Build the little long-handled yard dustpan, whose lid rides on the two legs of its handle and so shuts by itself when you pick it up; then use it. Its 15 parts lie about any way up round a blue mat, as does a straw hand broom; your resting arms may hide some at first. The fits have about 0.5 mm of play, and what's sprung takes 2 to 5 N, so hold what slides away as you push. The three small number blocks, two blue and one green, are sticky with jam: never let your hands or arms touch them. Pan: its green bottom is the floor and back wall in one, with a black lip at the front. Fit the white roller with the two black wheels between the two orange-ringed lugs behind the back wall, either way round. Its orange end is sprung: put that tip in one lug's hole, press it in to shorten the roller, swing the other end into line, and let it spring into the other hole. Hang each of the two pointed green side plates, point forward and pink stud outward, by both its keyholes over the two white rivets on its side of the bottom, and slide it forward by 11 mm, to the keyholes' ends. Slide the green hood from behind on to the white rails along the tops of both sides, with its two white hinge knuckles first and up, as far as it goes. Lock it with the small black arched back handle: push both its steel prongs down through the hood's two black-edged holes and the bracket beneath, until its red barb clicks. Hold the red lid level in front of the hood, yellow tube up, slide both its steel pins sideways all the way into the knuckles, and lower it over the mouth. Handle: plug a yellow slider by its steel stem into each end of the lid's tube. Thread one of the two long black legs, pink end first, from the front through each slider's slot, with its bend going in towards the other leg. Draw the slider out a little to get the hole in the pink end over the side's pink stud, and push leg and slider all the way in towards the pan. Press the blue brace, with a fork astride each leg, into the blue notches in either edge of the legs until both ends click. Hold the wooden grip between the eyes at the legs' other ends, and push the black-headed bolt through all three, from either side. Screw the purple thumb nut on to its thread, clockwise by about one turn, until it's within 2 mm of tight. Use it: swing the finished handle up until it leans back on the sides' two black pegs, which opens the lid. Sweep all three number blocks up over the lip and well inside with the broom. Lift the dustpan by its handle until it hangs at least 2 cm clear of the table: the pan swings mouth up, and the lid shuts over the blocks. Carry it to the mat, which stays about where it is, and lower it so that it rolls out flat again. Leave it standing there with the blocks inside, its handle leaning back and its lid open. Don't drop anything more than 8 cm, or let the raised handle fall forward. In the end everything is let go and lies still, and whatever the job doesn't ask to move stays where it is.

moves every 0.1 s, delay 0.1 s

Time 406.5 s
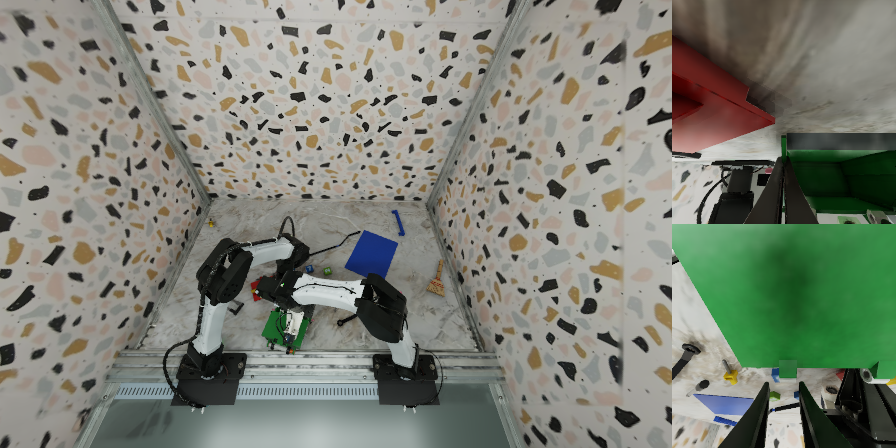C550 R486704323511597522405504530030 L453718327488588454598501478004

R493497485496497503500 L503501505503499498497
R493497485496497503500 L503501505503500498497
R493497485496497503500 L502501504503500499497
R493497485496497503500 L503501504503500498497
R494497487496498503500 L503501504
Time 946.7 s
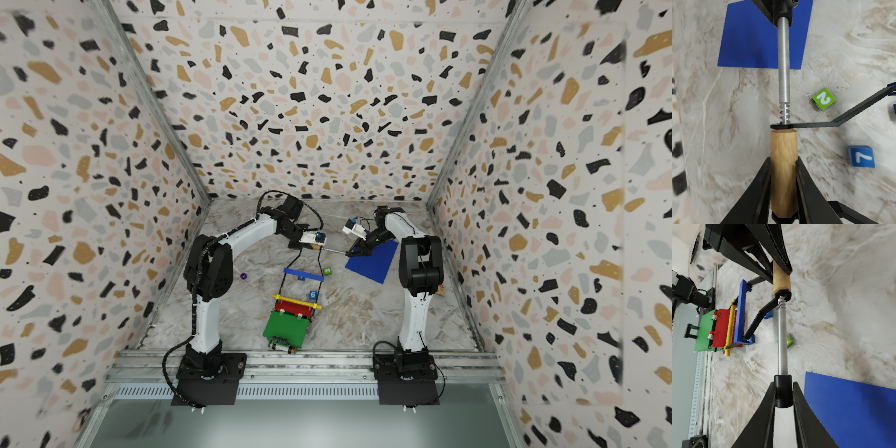C550 R517690368426565484525550583018 L487698387557582508478525406024

R488500506502500505490 L503498502
R488500506502500505490 L503498502
R488499506503500506490 L503498502
R489499506503500506490 L503498502
R492501505502499506490 L503498502
R495502504502499506490 L503498502
R498503504502499506490 L503498502
R500504503502499506490 L503498502
R501504502501499506490 L503498502
R503505501500499507490 L502498502
R505506501499500507490 L501498502
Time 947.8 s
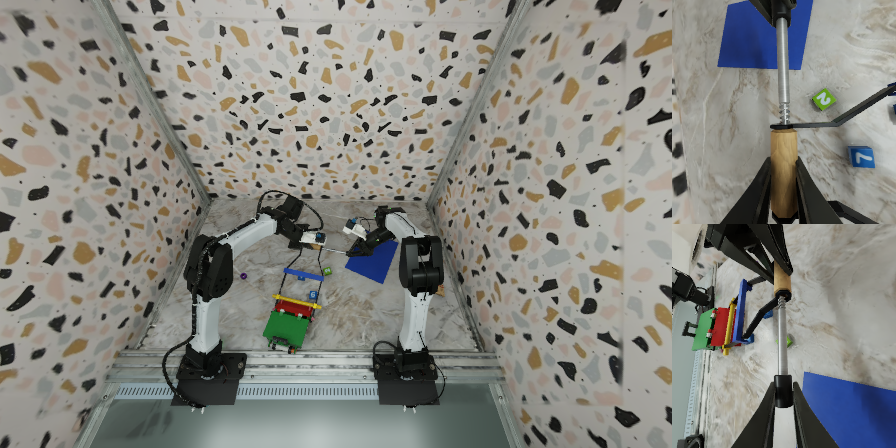C550 R517690368426565484524548585018 L488698387557582508478525406024

R505506501499500506490 L500499502501499501490
R503505500497501506490 L498499502
R502505500497502506490 L496499502501499503490
R501505500496502505490 L495499502
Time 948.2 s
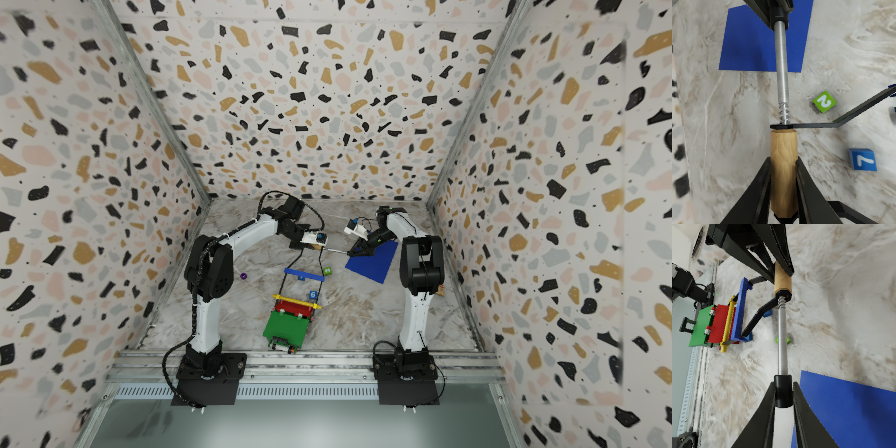C550 R518690368425565484522546586018 L489698387558581509477526406024

R501505500496502505490 L495499502
R501505500496502505490 L495499502
R501505500496502505490 L495499502
R501505500496502505490 L495499503
R501505500496502505490 L495499503
R501505500496502505490 L495499502
R501504500497502504490 L495499503
R501503501498501503490 L495499503
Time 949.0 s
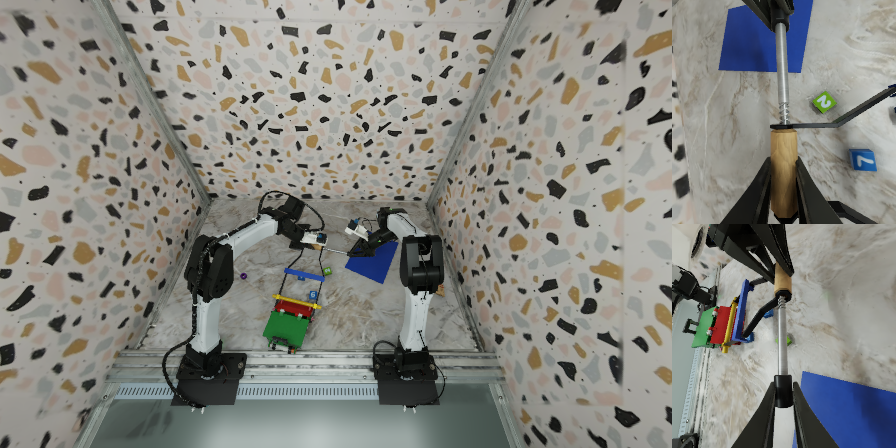C550 R518691368424563484521548585018 L489698386558581508477526406024

R501502501 L494499503
L494499503
L494499503
L494499503
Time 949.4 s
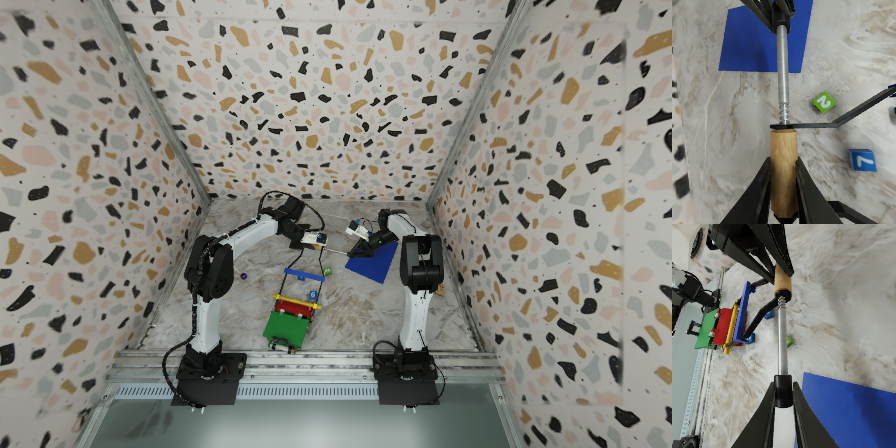C550 R519691368422560483520550584018 L489698386558581508477526406024

L494499503
L497500502500499501490
L500500500500500500490
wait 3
R501500502
R501500503 L500499501500499500490
R501499503 L501499501500498500490
R501499504
R501498503
R501498503
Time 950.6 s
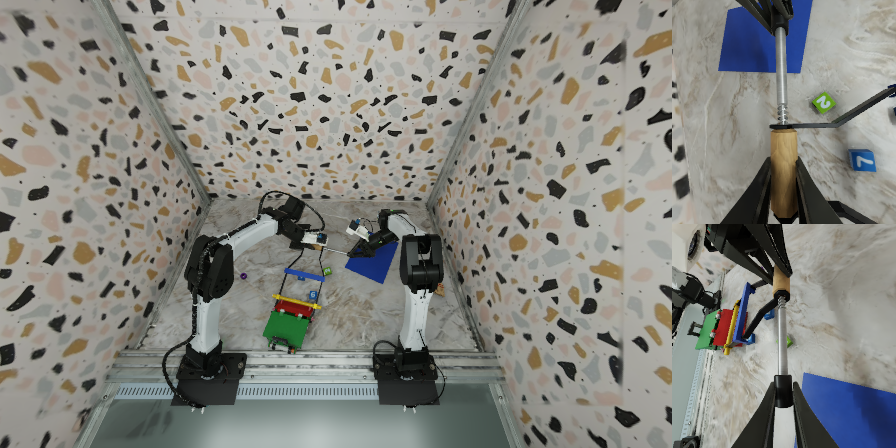C550 R519691368421559483520551584018 L489698386557581508477526406024

R501499502 L498499503500497499490
R501499502 L498499503
R501499502 L498499502
R501499502 L498499502
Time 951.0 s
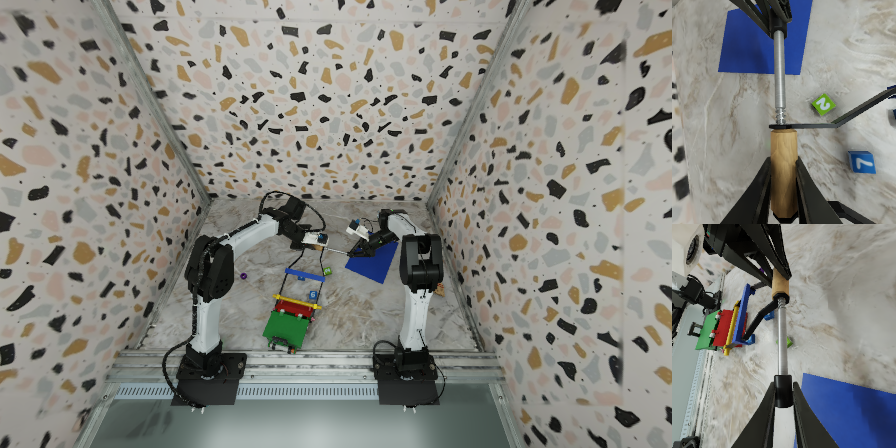C550 R519691369421559483520551584018 L490697386558581508477526406024

R501499502 L498499502
R501499502 L498499502
R501499502 L498499502
R501499501 L498499502
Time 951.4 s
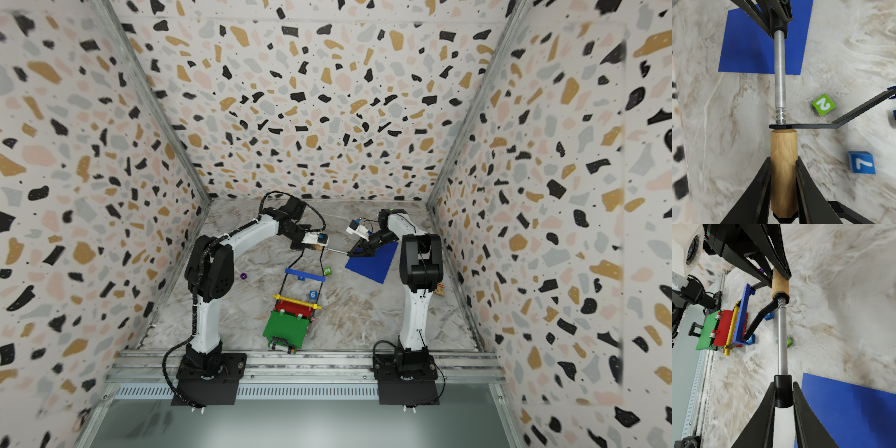C550 R519691369421559483520551584018 L490698386558581508477526406024

L498499502
L498499502
L498499502
L498499503
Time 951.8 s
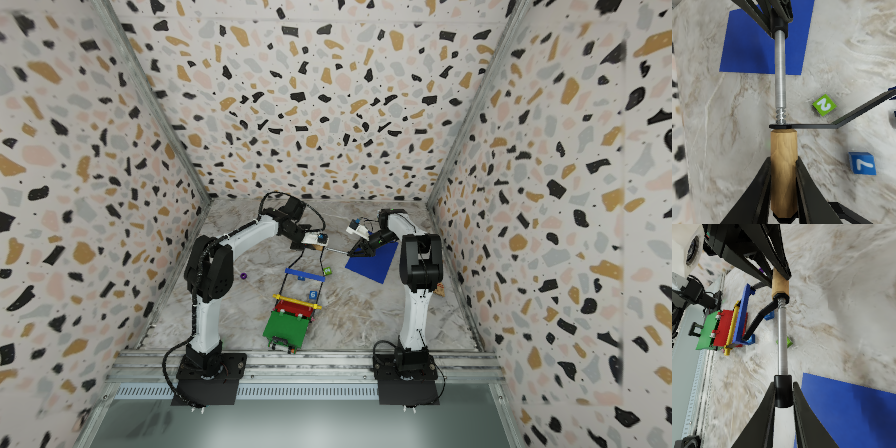C550 R519691369421559483520551584018 L490697386558581509478526406024

L498499503
L498499504
L499498504
L499499504
L499498504
L499499504
L499498504
L499498504
L499498504
L499498504
L499498504
L499498504
L499498504
L499498504
L499499504
L499500504
L499501504
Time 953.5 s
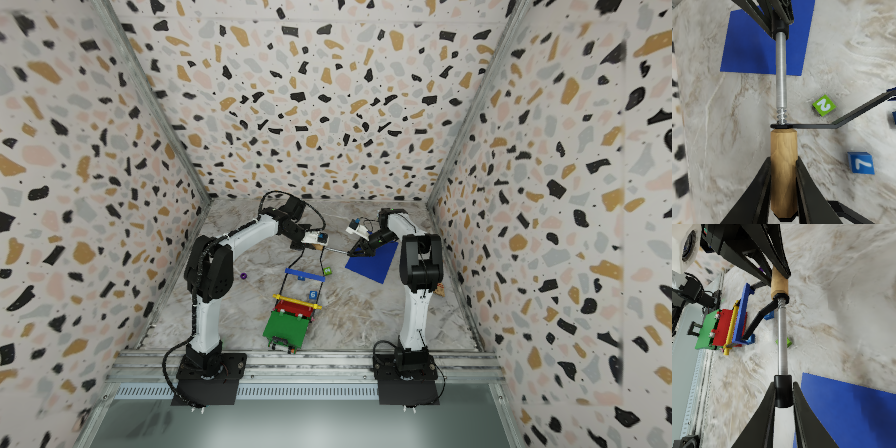C550 R519691369422560483520550584018 L490697386558581509478526406024

L499501504
L499501504
R500500500 L499501504
R500500499 L499501504
R500499498 L499501504
R500498498 L499502503
R500499498 L499502502
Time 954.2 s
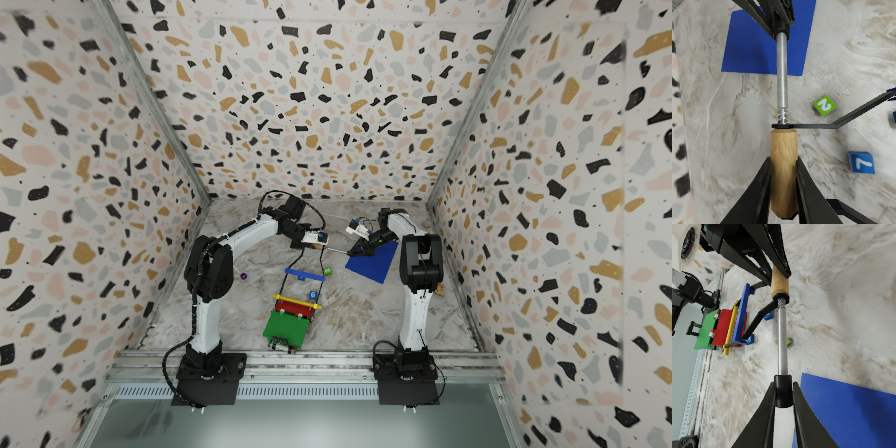C550 R519691369422560483520549585018 L490696386558581509478526406024

R500499497 L499503502
R500499497 L499503502
R500499497 L499503502
R500499497 L499503502
R500499497 L499503502
R500500497 L500503502
R500500497 L500503501
R500500497 L500502501
R500500497 L500502501
R500500497 L500503501
R500500497 L500502501
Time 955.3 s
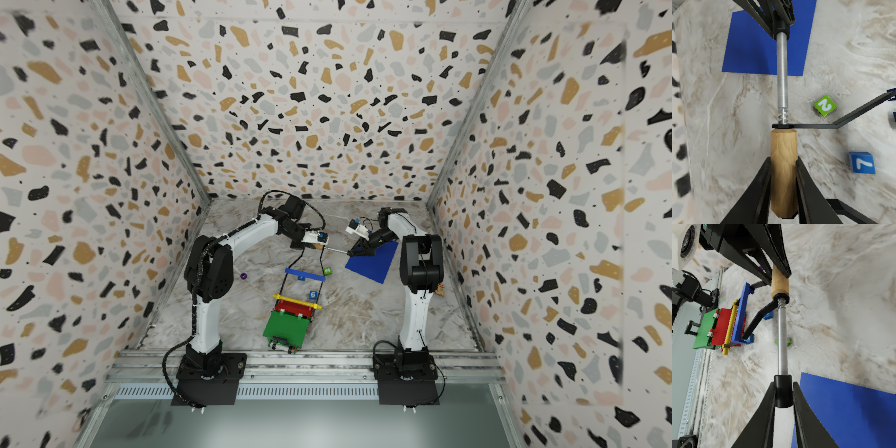C550 R519691369422561484520548585018 L490696386558581509478526406024

R500500498 L500503501
R500500498 L499503502
R500500498 L499503502
R499499498 L500503501
R499498497 L500502501
R499498497 L500503501
R499497497 L500503501
R499497497 L500503501
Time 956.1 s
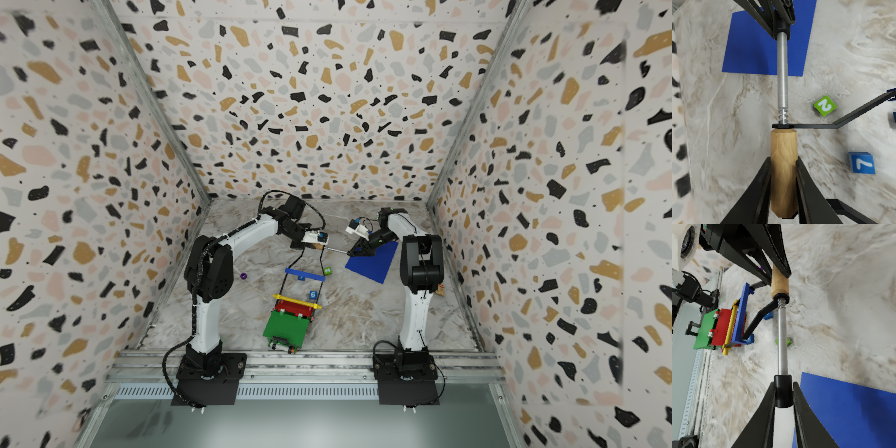C550 R519690369422561484521549585018 L490696386558581509478526406024

R498497497 L499503501
R497497497 L499503502
R496497498 L500503501
R496498498 L500503501
R497498498 L500503501
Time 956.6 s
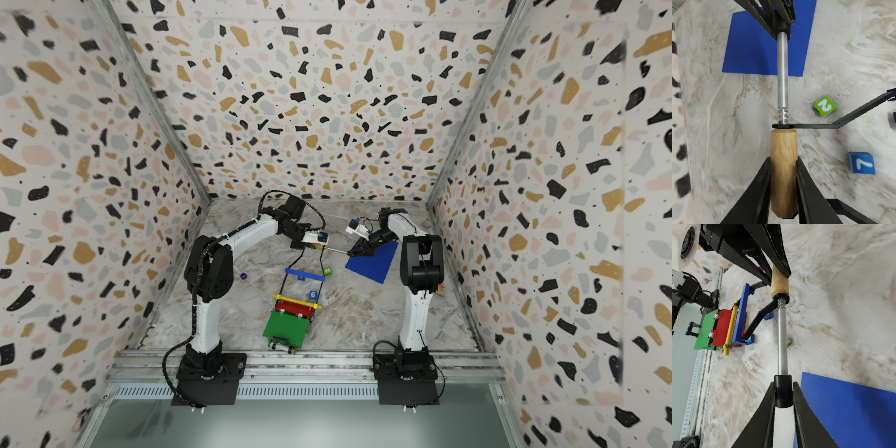C550 R519690369422561484521549584018 L490696386558581509478526406024

R497498498 L499503501
R497498498 L499503501
R497498498 L499503501
R496498498 L500503501
R497498498 L500503501
R497498498 L500503501
R497498498 L500503501
R497498498 L500503501
R497498498 L499502501
R497498498 L499502501
R497498498 L499502501
R497498498 L500503501
R498498499 L500504501
R498498499 L499504501
R499499499 L499505501
R499499499 L499505501
R498499499 L500506501
R498499499 L500505501
R497499499 L500504501
R496499499 L499504501
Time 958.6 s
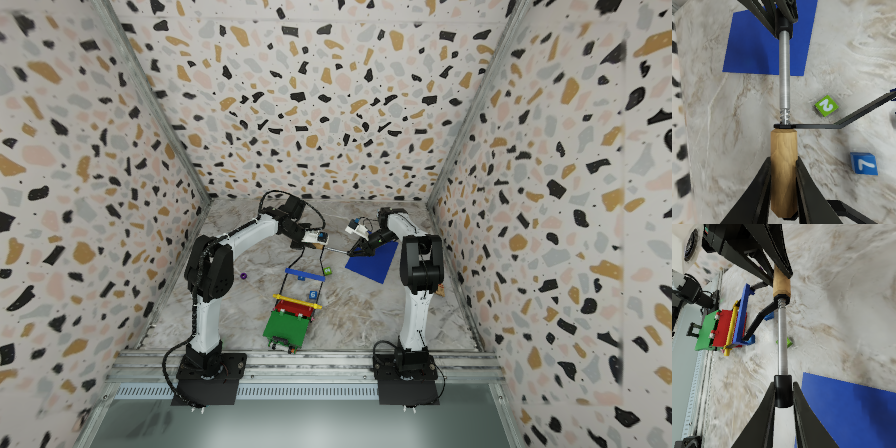C550 R518690369422561484521550584018 L490696387559580509479526406024

R496499500 L499504501
R496498500 L499504501
R496499500 L500504501
R496499500 L500504501
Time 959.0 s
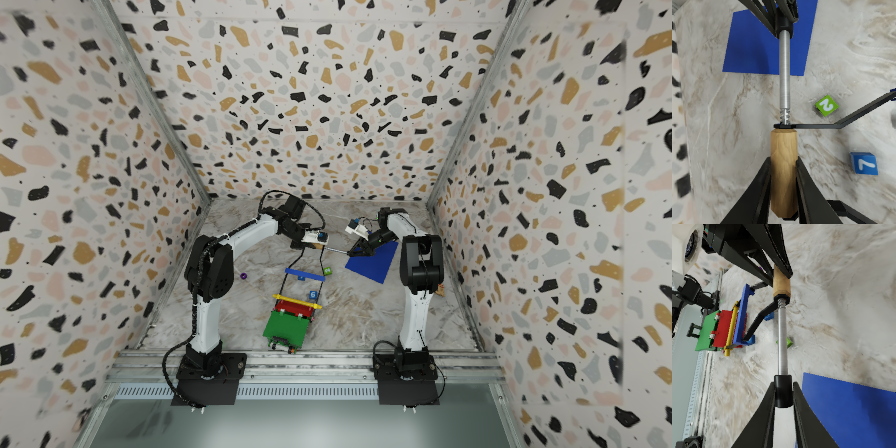C550 R518690369422561484522550584018 L490697387559581509479526406024

R496499500 L499504501
R496498500 L499503501
R496498500 L499503501
R497498500 L500503500
R497498500 L500503500
R497498500 L500503500
R497498500 L499503500
R497498500 L499503501
R497498500 L499503500
R497498500 L500503500
R496498500 L499503501
R496497500 L499503501
R496497500 L500503500
R495497499 L500503500
R495498499 L500503500
R495498499 L500503500
R494498500 L500503500
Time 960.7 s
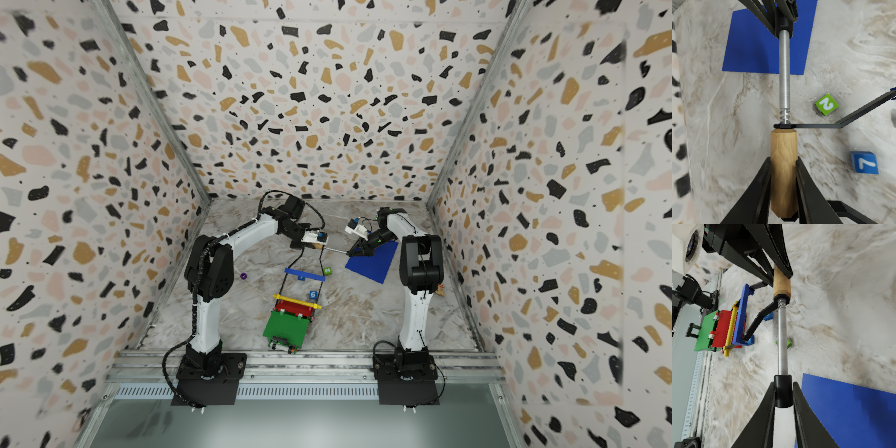C550 R518690369423561484522550584018 L490697387559581509478526406024

R494498500 L501503500
R494498501 L501503500
R494497501 L501503500
R494497501 L501503500
R493496501 L501503500
R493497500 L501503500
R492497500 L502502500
R492497500 L502502500
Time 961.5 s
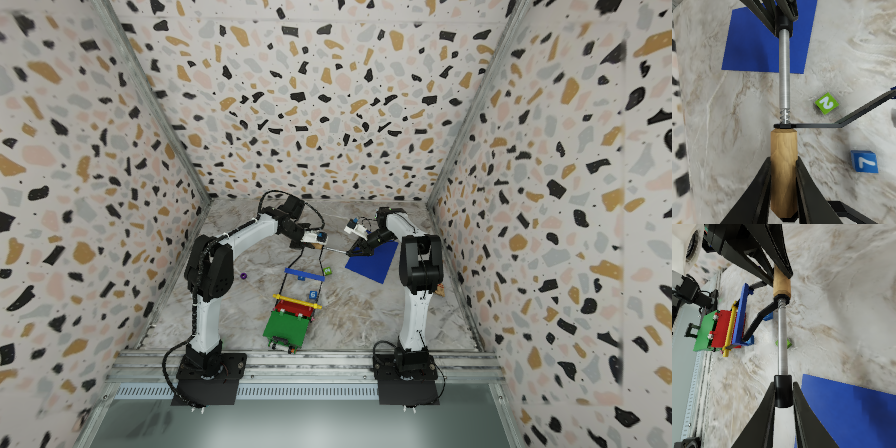C550 R517690369423562484522549584018 L489697387558581509479526406024

R492497501 L502502500
R492497501 L502501500
R492497501 L502501500
R492497501 L502501500
R492497501 L502501500
